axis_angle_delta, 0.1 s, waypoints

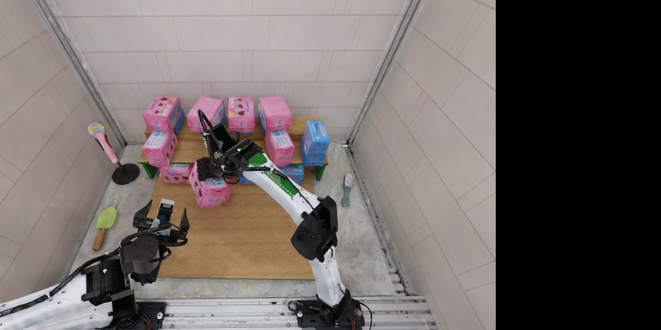R 373 74 240, 34 52 -79, -36 84 40, 67. L 226 171 270, 99 -4 -11, 8 92 38, 92. Camera -105 -59 860, 64 0 -77, -1 -100 -1

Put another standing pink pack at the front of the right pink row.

right position: -2.6 -0.1 -0.9; rotation: -0.27 -0.29 0.92 16.4; gripper: 2.5
left position: 5.1 3.1 -0.1; rotation: -0.22 0.97 0.04 7.6; gripper: 9.3
